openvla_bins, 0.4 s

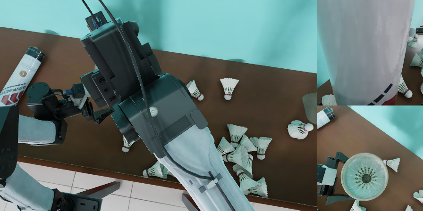R -85 -75 477, -33 -33 88, 86 -49 14, 91. L -145 -33 690, 94 -30 18, 34 91 -24, 92. Camera 887, 0 -26 -97

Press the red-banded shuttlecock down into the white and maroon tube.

128 128 128 128 127 128 255 116 132 125 129 127 128 255
